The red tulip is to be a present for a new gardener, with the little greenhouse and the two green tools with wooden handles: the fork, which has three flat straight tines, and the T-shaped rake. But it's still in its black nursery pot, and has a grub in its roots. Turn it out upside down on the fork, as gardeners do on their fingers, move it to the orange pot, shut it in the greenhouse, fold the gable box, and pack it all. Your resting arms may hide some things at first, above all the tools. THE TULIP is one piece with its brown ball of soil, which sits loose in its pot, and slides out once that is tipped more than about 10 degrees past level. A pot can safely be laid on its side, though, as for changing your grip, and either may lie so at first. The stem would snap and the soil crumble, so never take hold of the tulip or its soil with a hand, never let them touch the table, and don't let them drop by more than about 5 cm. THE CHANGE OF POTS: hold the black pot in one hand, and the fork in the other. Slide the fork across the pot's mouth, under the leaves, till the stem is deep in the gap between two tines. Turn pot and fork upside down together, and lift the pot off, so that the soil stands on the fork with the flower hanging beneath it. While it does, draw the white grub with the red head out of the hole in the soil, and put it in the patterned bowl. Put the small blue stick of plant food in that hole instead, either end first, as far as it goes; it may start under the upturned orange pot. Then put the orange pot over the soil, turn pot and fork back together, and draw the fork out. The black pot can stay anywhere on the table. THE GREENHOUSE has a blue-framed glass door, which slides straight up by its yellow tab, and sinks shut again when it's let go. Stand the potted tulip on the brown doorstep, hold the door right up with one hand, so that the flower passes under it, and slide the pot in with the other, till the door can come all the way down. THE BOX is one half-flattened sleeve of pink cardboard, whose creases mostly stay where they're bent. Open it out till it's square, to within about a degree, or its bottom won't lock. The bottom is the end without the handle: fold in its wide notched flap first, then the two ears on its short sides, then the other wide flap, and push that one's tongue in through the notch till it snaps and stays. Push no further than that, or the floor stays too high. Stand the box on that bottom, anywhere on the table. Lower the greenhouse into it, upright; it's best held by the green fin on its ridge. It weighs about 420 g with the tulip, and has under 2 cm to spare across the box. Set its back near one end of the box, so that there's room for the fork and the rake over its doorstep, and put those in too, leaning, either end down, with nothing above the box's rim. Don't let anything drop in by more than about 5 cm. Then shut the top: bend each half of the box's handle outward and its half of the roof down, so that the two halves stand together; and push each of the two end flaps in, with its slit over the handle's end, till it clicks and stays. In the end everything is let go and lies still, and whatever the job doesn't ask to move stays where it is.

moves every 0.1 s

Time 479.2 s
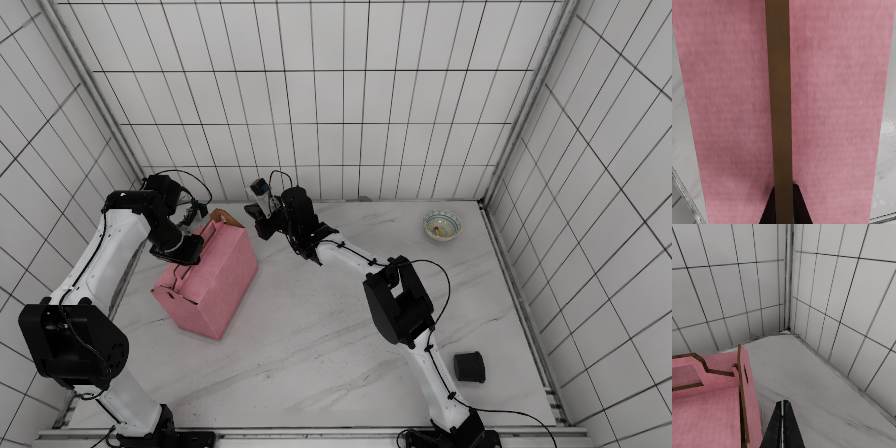C549 R438667410416517552552500585000 L413676375507597522596500470006

R468509504495510495500
R471513502494511493500
R482512496494509494500
R491508491495508496500
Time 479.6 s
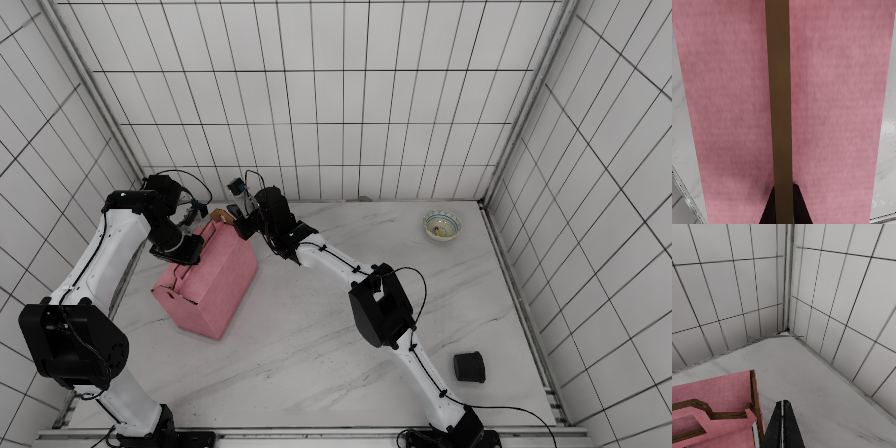C549 R428667410420521556557499582000 L413676375507597522596500470006

R498506488496507498500
R499502486498505500500
R498499483498504501500
R495494479
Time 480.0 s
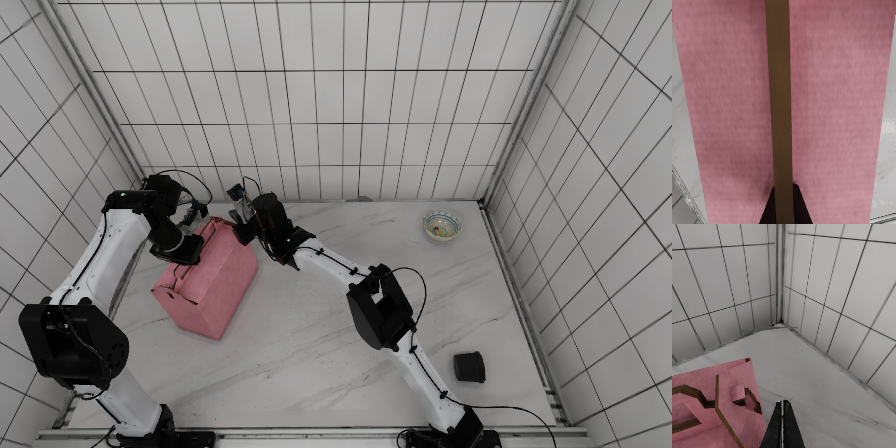C549 R429671409424524560561498579000 L413676375507597522596500470006

R494492479
R494491480
R494492482
R494492482498498502500
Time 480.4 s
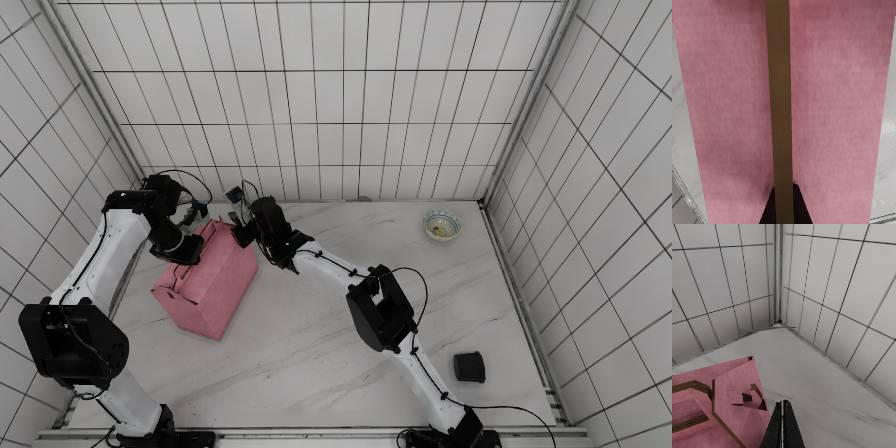C549 R429671408425523562563498578000 L413676375507597522596500470006

R494492483498498502500
R494492483498498502500
R496496489497497501500
R498500495497497500500
R502498501497497500500
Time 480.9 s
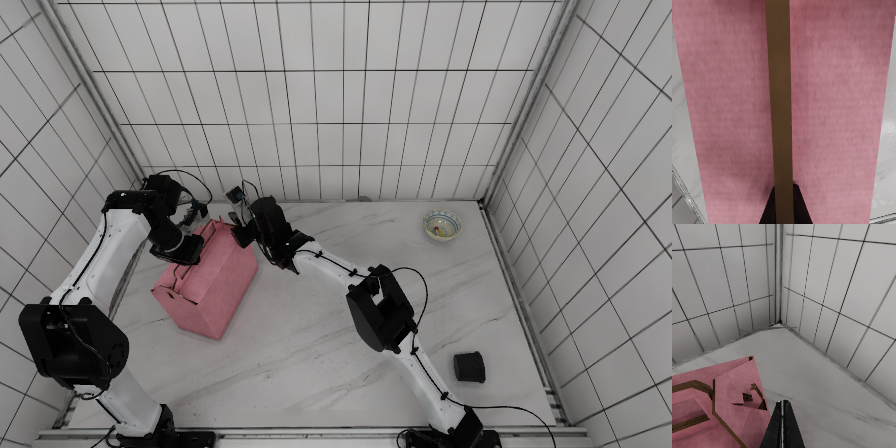C549 R429671408424524561563498578000 L413676375507597522596500471006

R506497506497497499500
R515492503499497500500
R523491500500498501500
R521494497
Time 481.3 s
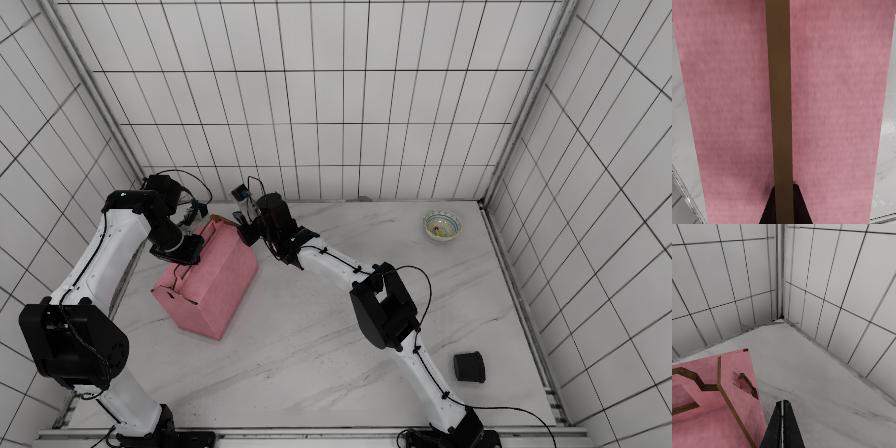C549 R433673409424527558561500579000 L413676375507597522596500471006

R521481491502499502500
R519469487504499504500
R519469484504499504500
R516467486505499505500
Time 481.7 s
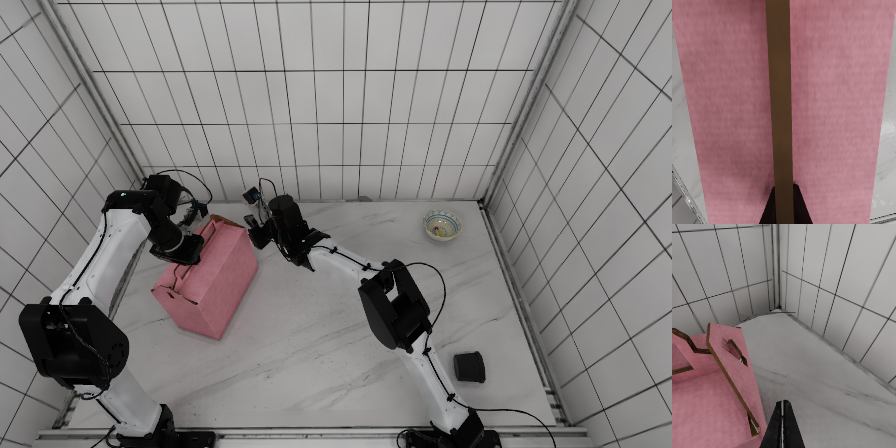C549 R439674407424530558561501579000 L413676375507597522596500471006

R513468488506499505500
R512472490505500505500
R512475491505500504500
R510476493504500504500
